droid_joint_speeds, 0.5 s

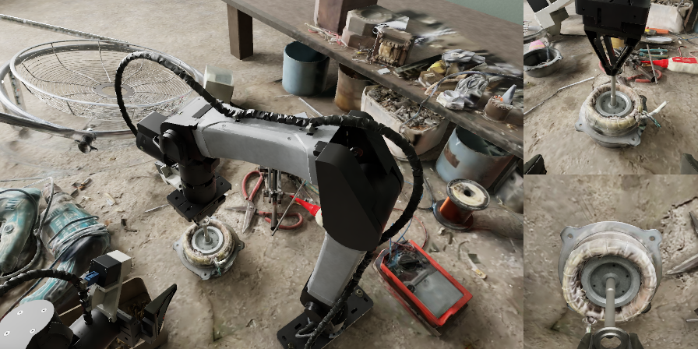R joints 24 88 74 -71 1 11, 261 -116 156, 9 3 -100, 23 -97 0, 25. L joints -29 40 12 10 31 10, 193 22 171, 45 -85 -27, -88 -47 -1, 93. Camera -117 3 702, 55 -38 -74, -57 -82 0

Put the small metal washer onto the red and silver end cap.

[0.00, 0.00, -0.12, 0.12, 0.00, 0.00, 0.80, 0.00, 0.00, 0.00, 0.00, 0.00, 0.00, 0.00]
